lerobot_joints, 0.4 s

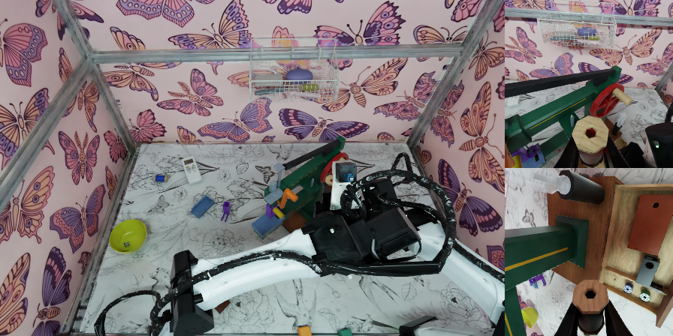R joints 19 73 50 -32 -8 67, 303 -172 142, 49 31 -82, -56 -60 -57, 23. L joints -77 114 123 -59 -71 -51, 258 -93 366, 97 1 -26, 2 -100 5, 23. Camera -108 70 880, 64 1 -77, 0 -100 -2
{"right_j1.pos": 18.5, "right_j2.pos": 73.1, "right_j3.pos": 50.0, "right_j4.pos": -32.1, "right_j5.pos": -7.7, "right_j6.pos": 67.2, "right_grip.pos": 25, "left_j1.pos": -77.5, "left_j2.pos": 114.3, "left_j3.pos": 123.4, "left_j4.pos": -58.7, "left_j5.pos": -70.7, "left_j6.pos": -51.2, "left_grip.pos": 25}

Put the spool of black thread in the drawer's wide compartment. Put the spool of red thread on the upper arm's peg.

{"right_j1.pos": 16.0, "right_j2.pos": 86.1, "right_j3.pos": 50.3, "right_j4.pos": -31.0, "right_j5.pos": -12.3, "right_j6.pos": 76.3, "right_grip.pos": 13, "left_j1.pos": -73.4, "left_j2.pos": 119.7, "left_j3.pos": 133.6, "left_j4.pos": -65.9, "left_j5.pos": -72.0, "left_j6.pos": -51.0, "left_grip.pos": 13}
